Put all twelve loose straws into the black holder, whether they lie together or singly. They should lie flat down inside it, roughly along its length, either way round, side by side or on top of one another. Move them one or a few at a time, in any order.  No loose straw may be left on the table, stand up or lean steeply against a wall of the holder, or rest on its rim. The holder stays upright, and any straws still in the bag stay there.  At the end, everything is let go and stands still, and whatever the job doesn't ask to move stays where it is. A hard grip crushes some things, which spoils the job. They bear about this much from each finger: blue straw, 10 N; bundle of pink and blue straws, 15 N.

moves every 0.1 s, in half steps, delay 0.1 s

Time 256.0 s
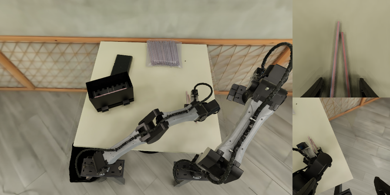C560 R598662342520587544590501456093 L563737374498576565600500503059

L490508505
L492508503
L494508501
L494508499
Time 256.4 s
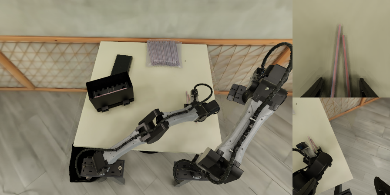C560 R598662342520587544590501456093 L563737375497574567600500504059

L494508499
L494508499
L494508499496500502460
L494508499496500502460
L496508496494500502470
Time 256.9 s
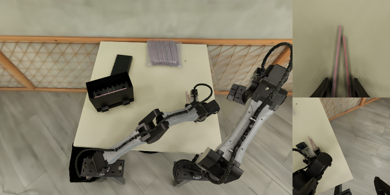C560 R598662342520587544590501456093 L563737375497573568600501504031

L499508492494502502491
L499508492494502502495
L501508492494502501500
L501508492
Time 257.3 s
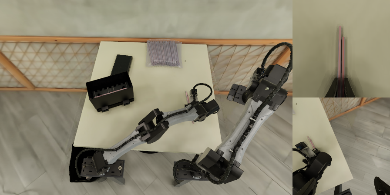C560 R598662342520587544590501456093 L562737376496573568600501505012

L501508492
L495486492496498500500
L491464493496494498500
L457430488494498502500
L427396486495502506500
L407360492498524502500
L414322507505544490500
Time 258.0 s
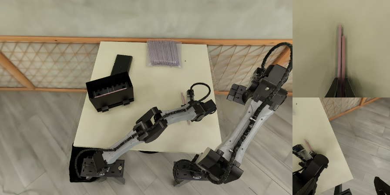C560 R598662342520587544590501456093 L552737372489577563599510505012

L436292521512564475500
L465270533519576466500
L466284527520588470500
L455310514516594481500
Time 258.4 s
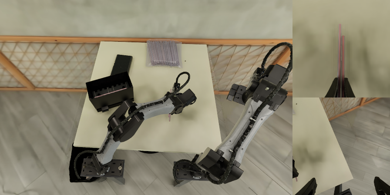C560 R598662342520587544590501456093 L531719372502582557597511480012

L430336506515590489500
L416344505517584491500
L402350506521580490500
L394356503523578492500
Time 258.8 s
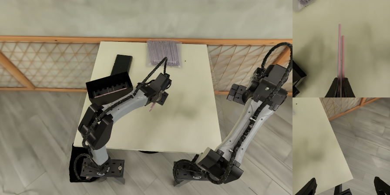C560 R598662342520587544590501456093 L513703375524584549585507447012

L388370501528578494500
L386384500530578493500
L382400502534580495500
L380408504540580495500
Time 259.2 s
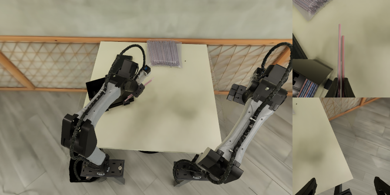C560 R598662342520587544590501456093 L489693379537583542568507427012

L381420512546578494500
L383426520552576496500
L394452525548568498500
L402470526544558498500
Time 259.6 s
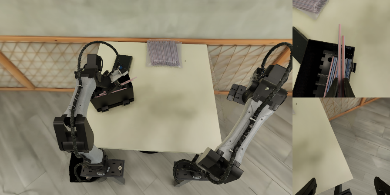C560 R598662342520587544590501456093 L462691382549579537548511413012

L432470526538542499500
L456458526534528499500
L490442521532520499500
L507434517530514499500
